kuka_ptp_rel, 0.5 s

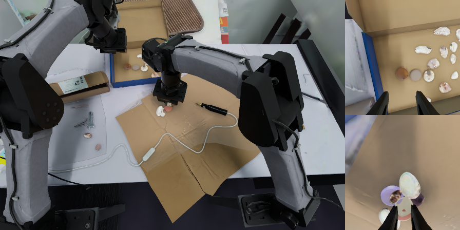R joints 38 137 115 -67 1 56, 364 -22 25, 0 1 -100, -31 -95 -1, 20. L joints -16 142 138 -62 1 -12, 554 153 104, 38 -11 -92, -10 -99 8, 40. Camera 61 7 564, 42 -6 -90, -7 -100 3

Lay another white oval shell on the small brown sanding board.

R: PTP_REL {A1 -0.04, A2 0.19, A3 10.22, A4 -9.72, A5 -0.21, A6 -0.02}
R: GRIP(17.3)
L: GRIP(38.9)
